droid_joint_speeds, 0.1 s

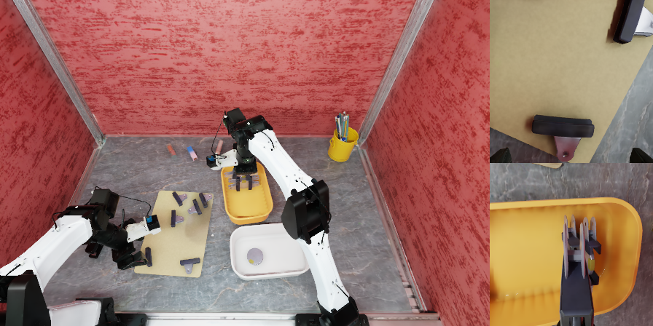R joints 30 134 139 -80 2 -68, 437 -56 165, 24 10 -97, 96 13 25, 6. L joints 1 72 42 -56 22 64, 196 243 80, 7 -38 -92, -91 -41 10, 78. Camera -128 -62 888, 63 0 -77, 0 -100 0

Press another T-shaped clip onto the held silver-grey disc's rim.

[0.00, 0.05, 0.07, -0.04, -0.01, 0.02, 1.00, 0.05, 0.01, -0.01, 0.01, 0.00, 0.09, 0.13]
